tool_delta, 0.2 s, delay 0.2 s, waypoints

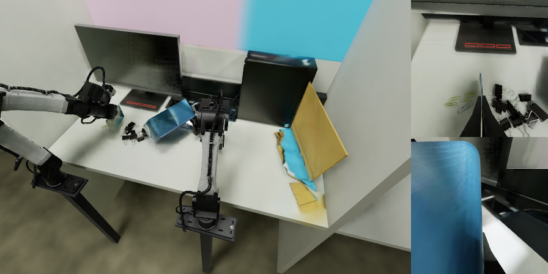R -75 713 772, -70 13 70, 71 2 71, 2. L -430 671 770, 19 71 67, 97 -2 -24, 2. Camera 767, 0 74 67, 100 0 0

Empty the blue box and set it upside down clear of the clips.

R499500500498500499498 L479498518502494502498
